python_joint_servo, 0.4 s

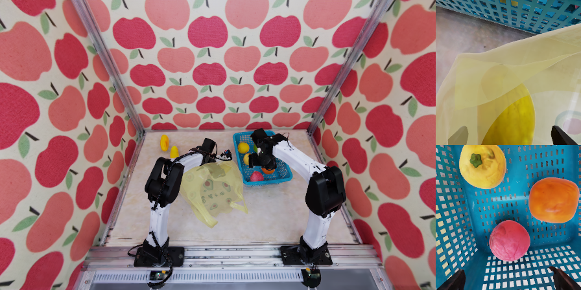R joints 24 109 93 -64 5 27, 371 -153 133, 19 -2 -98, -6 -100 0, 83. L joints -24 121 83 -26 23 37, 415 43 45, 20 -52 -83, -92 -39 2, 81. Camera -115 58 891, 64 0 -77, -1 -100 -1
right.servo_j([0.425, 1.896, 1.619, -1.115, 0.089, 0.473])
right.gripper.move(0.083)
left.servo_j([-0.426, 2.108, 1.449, -0.460, 0.395, 0.642])
left.gripper.move(0.081)

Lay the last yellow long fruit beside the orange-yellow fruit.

right.servo_j([0.435, 1.866, 1.689, -1.209, 0.094, 0.483])
right.gripper.move(0.084)
left.servo_j([-0.433, 2.152, 1.438, -0.394, 0.370, 0.616])
left.gripper.move(0.080)
